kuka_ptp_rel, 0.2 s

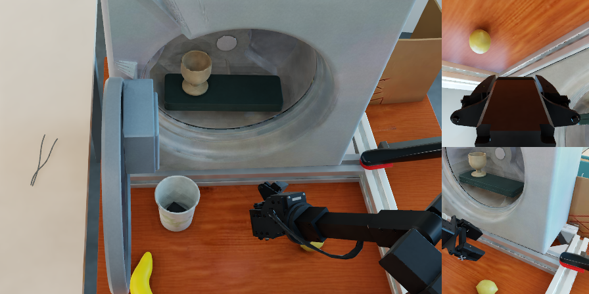R joints 42 -7 59 116 -52 137, 220 43 99, 57 -46 -68, 70 71 11, 51. Camera -207 247 842, 58 -10 -81, -6 -99 9

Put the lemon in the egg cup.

PTP_REL {A1 -2.21, A2 -0.65, A3 0.71, A4 4.80, A5 0.98, A6 -3.42}
GRIP(50.3)
